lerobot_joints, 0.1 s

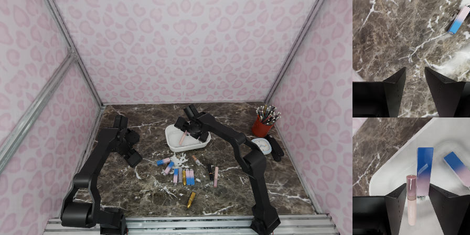R joints -17 126 103 -38 0 57, 453 -15 71, 39 25 -88, -34 -86 -39, 31. L joints 52 83 66 -59 0 41, 298 282 131, 25 -1 -97, -69 -71 -17, 32. Camera -112 56 884, 64 -1 -77, -2 -100 0
{"right_j1.pos": -17.4, "right_j2.pos": 126.3, "right_j3.pos": 102.6, "right_j4.pos": -38.4, "right_j5.pos": -0.3, "right_j6.pos": 57.2, "right_grip.pos": 36, "left_j1.pos": 51.7, "left_j2.pos": 83.2, "left_j3.pos": 66.4, "left_j4.pos": -59.0, "left_j5.pos": -0.4, "left_j6.pos": 40.7, "left_grip.pos": 37}

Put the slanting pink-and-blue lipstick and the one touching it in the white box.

{"right_j1.pos": -17.4, "right_j2.pos": 126.1, "right_j3.pos": 103.2, "right_j4.pos": -39.1, "right_j5.pos": -0.2, "right_j6.pos": 57.2, "right_grip.pos": 59, "left_j1.pos": 51.7, "left_j2.pos": 83.2, "left_j3.pos": 66.4, "left_j4.pos": -59.0, "left_j5.pos": -0.4, "left_j6.pos": 40.7, "left_grip.pos": 37}
